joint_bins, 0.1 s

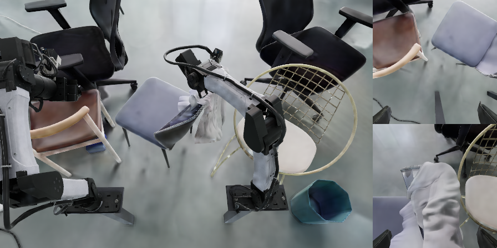R joints 35 113 100 -54 43 59, 439 -143 859, 63 -39 -67, -54 -84 -2, 92. L joints 12 77 99 -84 7 11, 277 349 982, 48 -1 -87, -1 -100 1, 92. Camera -163 -30 1564, 49 -1 -87, -2 -100 0

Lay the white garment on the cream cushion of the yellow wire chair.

127 128 125 133 127 126 255 128 128 128 128 128 128 255
